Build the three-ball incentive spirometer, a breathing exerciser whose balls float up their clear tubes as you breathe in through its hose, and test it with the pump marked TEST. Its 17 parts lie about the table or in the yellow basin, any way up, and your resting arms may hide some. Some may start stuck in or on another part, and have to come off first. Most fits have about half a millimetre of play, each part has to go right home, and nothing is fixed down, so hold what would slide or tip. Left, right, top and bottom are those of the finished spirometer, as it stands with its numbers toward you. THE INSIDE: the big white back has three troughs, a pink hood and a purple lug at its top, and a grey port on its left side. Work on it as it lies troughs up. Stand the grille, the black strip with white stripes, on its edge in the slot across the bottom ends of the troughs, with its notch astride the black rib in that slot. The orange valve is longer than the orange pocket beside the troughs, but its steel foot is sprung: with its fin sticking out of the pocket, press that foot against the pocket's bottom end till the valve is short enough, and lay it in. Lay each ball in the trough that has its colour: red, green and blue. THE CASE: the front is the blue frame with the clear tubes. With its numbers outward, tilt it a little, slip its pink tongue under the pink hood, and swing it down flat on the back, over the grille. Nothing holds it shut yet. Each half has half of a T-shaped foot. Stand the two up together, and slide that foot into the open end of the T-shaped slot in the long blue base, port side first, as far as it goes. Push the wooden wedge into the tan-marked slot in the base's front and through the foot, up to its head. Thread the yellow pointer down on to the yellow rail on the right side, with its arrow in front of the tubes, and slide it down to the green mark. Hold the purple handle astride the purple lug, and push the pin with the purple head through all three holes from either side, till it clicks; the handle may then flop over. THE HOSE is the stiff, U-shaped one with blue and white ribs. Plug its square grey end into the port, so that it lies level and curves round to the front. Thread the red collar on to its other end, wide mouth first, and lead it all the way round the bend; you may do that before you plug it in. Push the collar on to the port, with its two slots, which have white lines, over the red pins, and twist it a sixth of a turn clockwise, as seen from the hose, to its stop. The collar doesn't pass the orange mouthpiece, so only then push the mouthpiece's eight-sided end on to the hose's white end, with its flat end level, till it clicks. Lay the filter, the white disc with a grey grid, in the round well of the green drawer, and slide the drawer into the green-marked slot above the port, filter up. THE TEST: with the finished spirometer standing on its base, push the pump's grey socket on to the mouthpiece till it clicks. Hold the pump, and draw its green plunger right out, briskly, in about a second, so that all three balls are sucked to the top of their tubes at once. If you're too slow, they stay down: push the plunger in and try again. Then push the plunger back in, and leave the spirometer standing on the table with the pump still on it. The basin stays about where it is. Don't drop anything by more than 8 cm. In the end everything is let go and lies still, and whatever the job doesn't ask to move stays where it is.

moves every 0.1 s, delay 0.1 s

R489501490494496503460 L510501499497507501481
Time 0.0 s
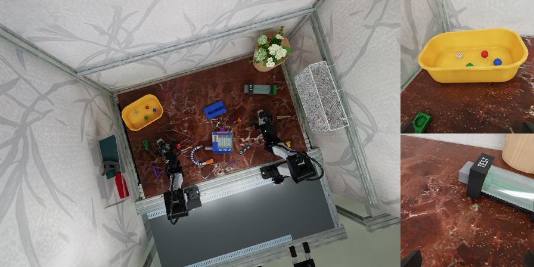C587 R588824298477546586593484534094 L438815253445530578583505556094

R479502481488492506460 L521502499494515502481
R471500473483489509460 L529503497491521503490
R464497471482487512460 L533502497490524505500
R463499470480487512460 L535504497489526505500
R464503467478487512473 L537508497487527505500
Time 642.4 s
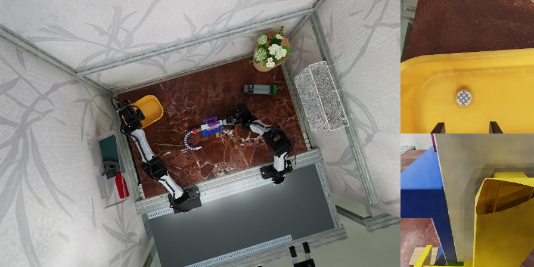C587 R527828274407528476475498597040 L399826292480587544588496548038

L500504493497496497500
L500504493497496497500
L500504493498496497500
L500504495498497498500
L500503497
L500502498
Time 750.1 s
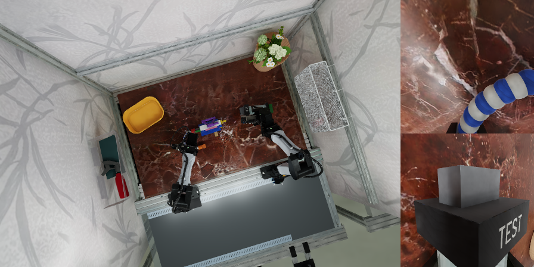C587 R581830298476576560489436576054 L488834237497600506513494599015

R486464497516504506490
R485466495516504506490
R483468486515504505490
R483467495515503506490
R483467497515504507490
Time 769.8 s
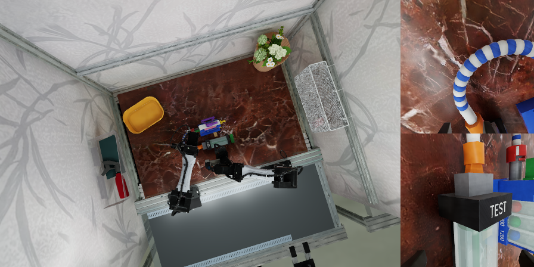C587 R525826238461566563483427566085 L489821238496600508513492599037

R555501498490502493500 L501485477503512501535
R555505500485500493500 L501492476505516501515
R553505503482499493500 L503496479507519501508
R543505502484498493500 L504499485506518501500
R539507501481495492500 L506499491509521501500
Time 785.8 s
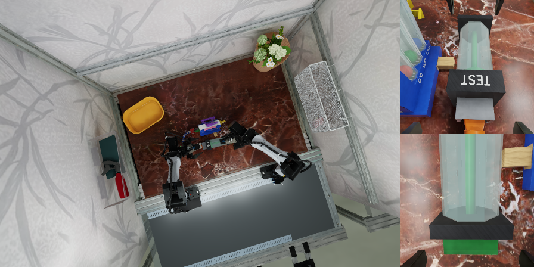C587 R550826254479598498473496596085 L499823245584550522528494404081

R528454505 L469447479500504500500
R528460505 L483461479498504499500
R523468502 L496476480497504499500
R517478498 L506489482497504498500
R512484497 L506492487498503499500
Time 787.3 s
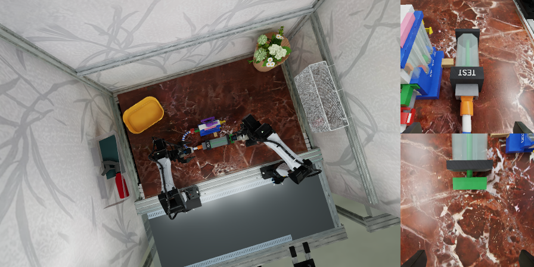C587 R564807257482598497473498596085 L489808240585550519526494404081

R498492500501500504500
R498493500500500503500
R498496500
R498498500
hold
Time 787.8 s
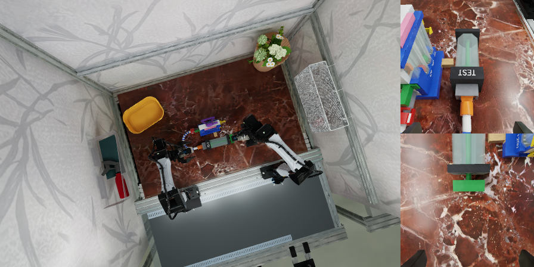C587 R564805257479598498473497596085 L489808240585550519526494404081

hold
hold
hold
hold
hold
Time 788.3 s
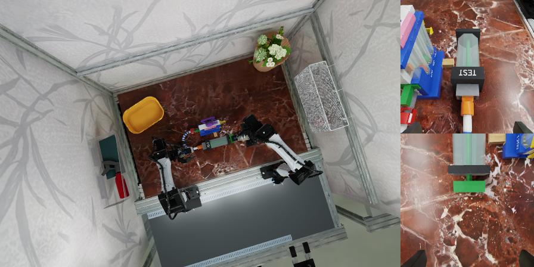C587 R564805257479598498473497596085 L489808240585550520526494404081

hold
hold
hold
hold
hold
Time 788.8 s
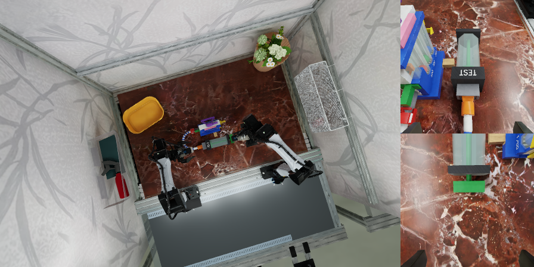C587 R563805257479598498473497596085 L489808240584550520526494404081

hold
hold
hold
hold
hold
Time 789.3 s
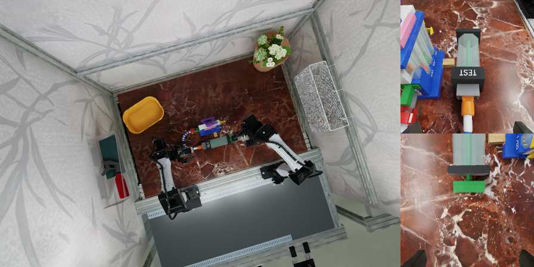C587 R563805257479598498473497596085 L489808240584550520526494404081

done
